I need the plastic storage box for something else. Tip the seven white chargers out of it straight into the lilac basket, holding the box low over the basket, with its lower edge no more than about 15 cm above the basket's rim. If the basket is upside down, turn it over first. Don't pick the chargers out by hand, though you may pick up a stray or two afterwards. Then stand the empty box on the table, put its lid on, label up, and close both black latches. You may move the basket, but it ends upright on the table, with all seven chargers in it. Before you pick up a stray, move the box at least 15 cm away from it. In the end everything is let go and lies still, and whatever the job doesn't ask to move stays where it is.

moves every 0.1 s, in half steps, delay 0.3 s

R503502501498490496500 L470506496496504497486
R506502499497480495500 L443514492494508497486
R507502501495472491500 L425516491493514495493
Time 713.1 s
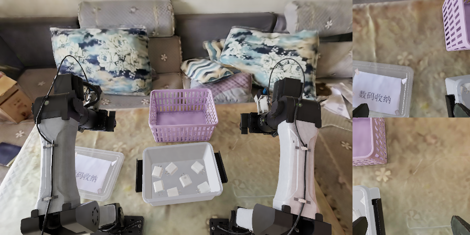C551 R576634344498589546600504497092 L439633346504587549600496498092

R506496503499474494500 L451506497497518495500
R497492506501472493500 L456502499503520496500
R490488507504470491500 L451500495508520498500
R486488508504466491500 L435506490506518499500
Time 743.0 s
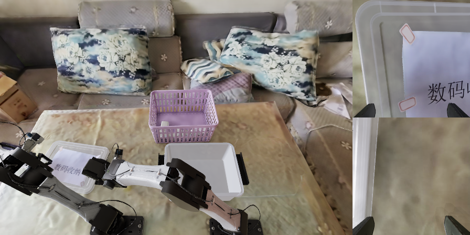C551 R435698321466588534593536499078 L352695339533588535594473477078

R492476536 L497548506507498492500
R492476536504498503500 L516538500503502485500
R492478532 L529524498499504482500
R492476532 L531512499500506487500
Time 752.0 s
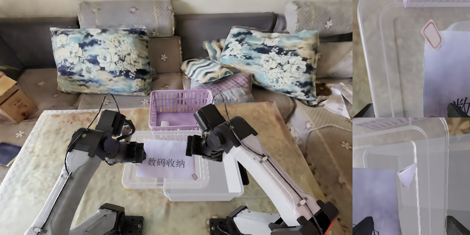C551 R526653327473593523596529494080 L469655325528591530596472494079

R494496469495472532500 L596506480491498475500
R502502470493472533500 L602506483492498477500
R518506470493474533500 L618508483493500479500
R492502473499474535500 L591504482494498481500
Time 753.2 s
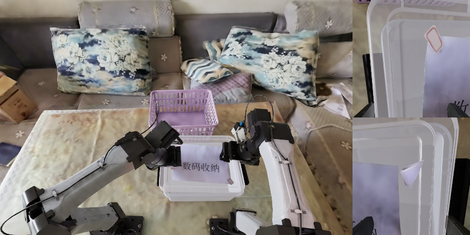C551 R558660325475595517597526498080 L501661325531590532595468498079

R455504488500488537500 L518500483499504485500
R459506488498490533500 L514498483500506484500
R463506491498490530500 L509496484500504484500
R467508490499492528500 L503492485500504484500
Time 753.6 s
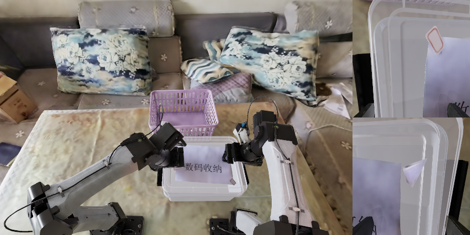C551 R560661324472595517596528503080 L502663325530590532595468499079

R469508489497494524500 L503490489501504486500
R466506489498494522500 L506490490502504487500
R467504490497496520500 L507490492504504491500
R468504488497496520500 L508490493506504490500
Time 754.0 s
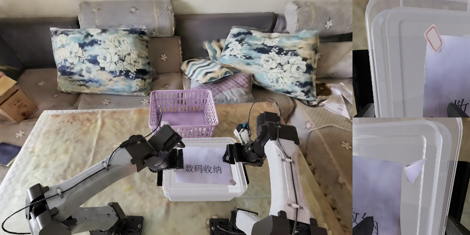C551 R560662324467593516595532505079 L502665324533590530594466499079

R468504488497496520500 L508490493506502490500
R469504489497496520500 L506490494506502490500
R467504490497498520500 L506490494504502491500
R467504490497498520500 L506490494504502491500
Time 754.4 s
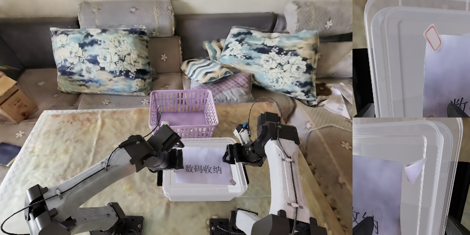C551 R560662324467593516594533505079 L502665323533590529594465499079

R469504489497498520500 L506490494506502490500
R468504488497498520500 L506490494506502490500
R468504488497498520500 L506490494504502491500
R466504489497498520500 L506488494504502491500
R467504490497498520500 L506488494504502491500
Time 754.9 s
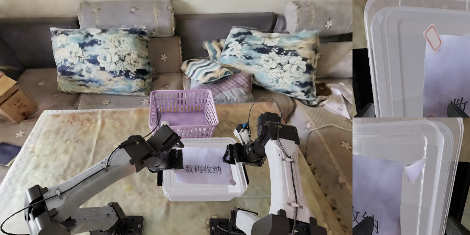C551 R560662324466593516594533506079 L502665323534589529594465499079

R469504489497498520500 L506488494504502491500
R466518489496496518500 L511490494504502491500
R465532490496496518500 L514492492504502491500
R462540489497496520500 L516496491504500491500
R458540489497496520500 L519498492504500491500
R449532487499496519500 L516498491504500491500
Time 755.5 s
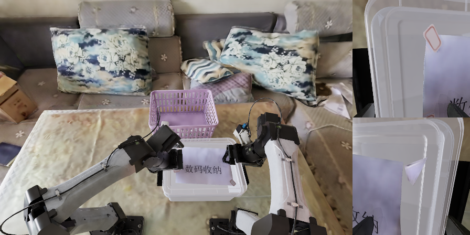C551 R560663324466593516594533506079 L502665323534589530594465499079

R442524486499496519500 L512496493504500491500
R435510485500496521500 L505496493504500491500
R428504485497496524500 L498496492504502491500
R431502483495496528500 L501504493503502489500
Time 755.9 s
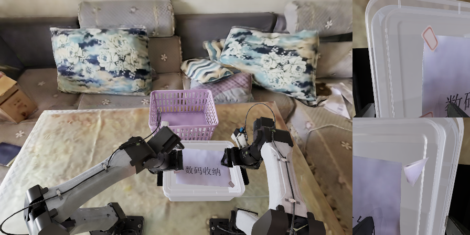C551 R560669325467593515594533506079 L502666323533589530594465500079

R437500480495496528500 L506512494503502489500
R445500478496496530500 L513516491501504490500
R447500474496496530500 L516516487501504493500
R449502464496496530500 L519508476502504492500
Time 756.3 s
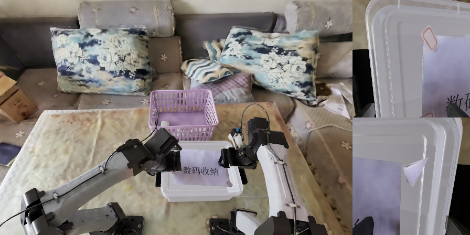C551 R558670325471594516596529507079 L500667323533589531594465500079

R451502456496496530500 L520506466501504493500
R453502451496496530500 L523506458498504492500
R453502448494494531500 L523504454495502491500
R461504462496494530513 L517504464494502489514
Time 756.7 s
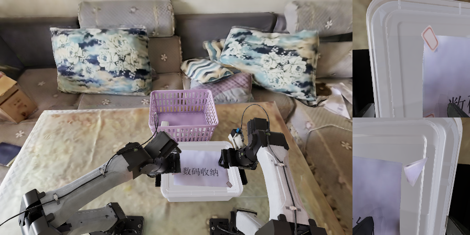C551 R558670324471594517596528506079 L500669322533588533594465499079

R469502476500492530513 L510502476498500488514
R488504491500494525506 L489506488497500490506
R508506498499494519500 L469512494
R517498502499494514500 L459502500
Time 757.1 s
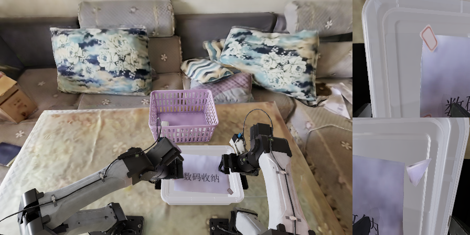C551 R557670319468593515595532505089 L502670318534588533593464498088

R522482506502494508500 L453492505
R524452510515494506500 L455468502504504500500
R525436509523496504500 L459446500508508493500
R542446507536498503500 L451440502516514480500
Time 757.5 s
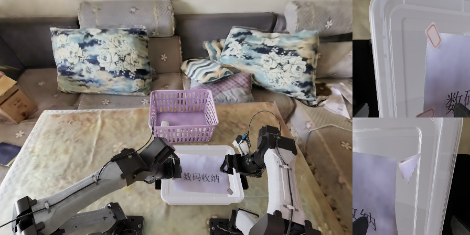C551 R560671318460591512592540504092 L499670318539587530591460499092

R556462506548498504500 L444444501520524466500
R553494501543494513500 L447492490517530461500
R541518500538486520500 L465544478511536458500
R521552500525476534500 L489576472506540456500
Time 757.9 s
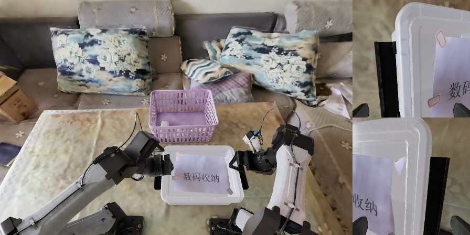C551 R568663319460589522591540504092 L490663319545584532588453498092

R506574499513472545500 L506576474507540451500
R493554499511476533500 L516546475509534463500
R475542500512480530500 L537532480511530469500
R466532500512482530500 L550526487511522474500
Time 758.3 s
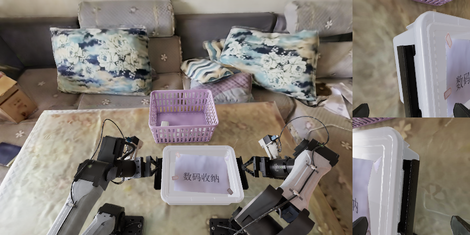C551 R578668319451581532587549511092 L481668319564570532576435491092

R463536500505486534500 L546538484501514477500
R458526498505488529500 L538534477490508485500
R453512498505492522500 L528524480487502493500
R454504500505494518500 L522516486487498498500
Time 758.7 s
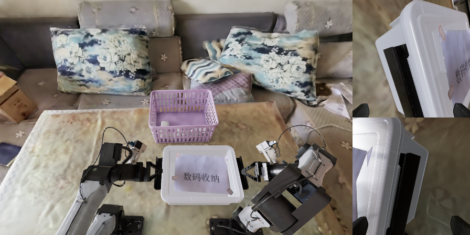C551 R577676318435571527576562520092 L486674318579555527561425474092

R454502500501494515500 L515518490489496501500
R459502500500496516500 L508520493490494503500
R461504499499498514500 L504522495493494504500
R462504498499498514500 L504522495494494506500
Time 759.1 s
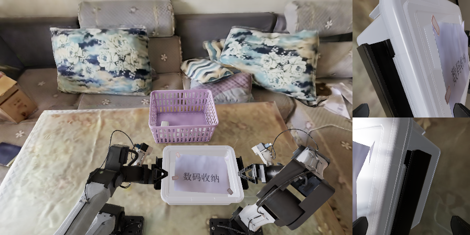C551 R573678318428565524570568524092 L490675317583551523556422473092

R461504496499498514500 L504522495494494506500
R467502498499500514500 L503522496494494506500
R472502499498502513500 L498522496496494505500
R478502498499502510500 L495522496497494506500
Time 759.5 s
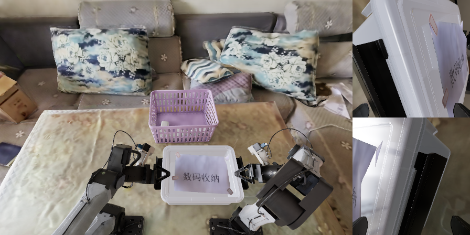C551 R569679318425563521566570527092 L493675316583551522555420474092

R480502497499502510500 L495520496497494506500
R480504497499502510500 L495518496497494506500
R480504497499502510500 L495518496498496505500
R480502497499502510500 L495518496498496505500
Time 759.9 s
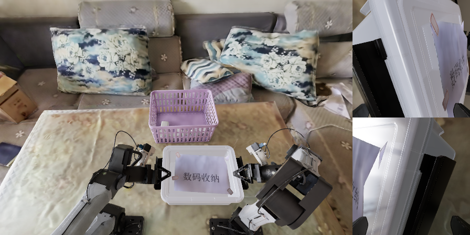C551 R568679319424561521565571527092 L493675316583551522555420476092

R480502497498502508500 L495518496498496505500
R482502496498502508500 L495518496498496505500
R482502496498502508500 L495518496498496505500
R482502496498502508500 L495518496498496505500
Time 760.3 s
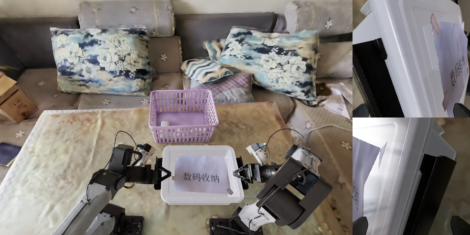C551 R568679319424561521565571527092 L493675316583551522555420476092

R482502496498502508500 L495518496498496505500
R482502496498502508500 L496514497498496505500
R486502499499502507500 L496508500
R491500500 L498504501
R496500500 L498504501
hold
